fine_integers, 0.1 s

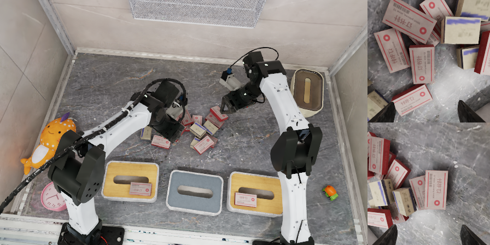R 468 -115 92, -3 40 -92, 59 -73 -34, 75. L 358 92 87, 16 -23 -96, -56 -82 11, 72. Camera -25 29 917, 45 2 -89, 9 -100 2
46770,-11460,9239,-26010,-8656,-1405,7478,35823,9233,8657,28171,-8532,3274,7223

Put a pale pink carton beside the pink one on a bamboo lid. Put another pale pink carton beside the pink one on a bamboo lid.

47003,-11679,8680,-26084,-8593,-1320,7538,35821,9232,8640,28163,-8559,3257,7304
